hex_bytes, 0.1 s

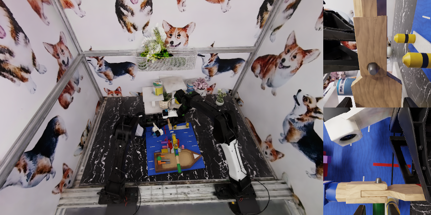R 63 751 530, -46 88 -13, -18 5 98, 22. L 22 777 572, 99 -2 14, 2 100 -4, 55. Camera 863, -1 75 66, 100 2 0

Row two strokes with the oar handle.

8117FE7DC7F88037FCC167FB8017DA80080080065B
